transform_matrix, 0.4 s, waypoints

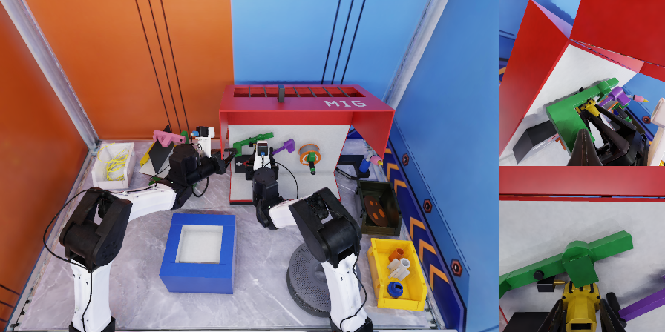R 525 -104 176, 100 -1 2, -1 -100 1, 36. L 500 -15 208, 65 -75 -10, -58 -58 58, 0. Camera -127 -58 873, 65 -1 -76, -1 -100 0
right matrix: -0.015 -0.006 1.000 0.525 0.014 -1.000 -0.006 -0.104 1.000 0.013 0.015 0.176; gripper: 0.036
left matrix: 0.491 -0.575 0.654 0.500 0.323 -0.577 -0.750 -0.015 0.809 0.580 -0.097 0.208; gripper: 0.000

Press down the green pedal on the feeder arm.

right matrix: -0.008 -0.011 1.000 0.482 0.006 -1.000 -0.011 -0.107 1.000 0.006 0.008 0.172
left matrix: 0.497 -0.574 0.650 0.492 0.319 -0.576 -0.753 -0.014 0.807 0.582 -0.103 0.230
